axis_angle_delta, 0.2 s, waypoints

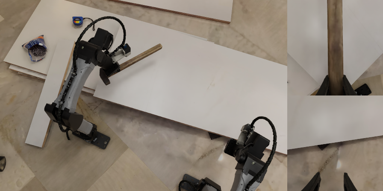R 227 -332 175, 40 0 -92, 0 -100 0, 40. L 310 281 262, 29 -23 -93, -53 -85 4, 22. Camera -19 -7 1100, 30 14 -95, 42 -91 0

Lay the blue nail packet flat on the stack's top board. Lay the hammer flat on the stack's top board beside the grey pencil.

right position: 0.0 0.0 0.0; gripper: 4.0
left position: 2.4 8.5 1.6; rotation: 0.01 -0.22 0.98 18.5; gripper: 0.0
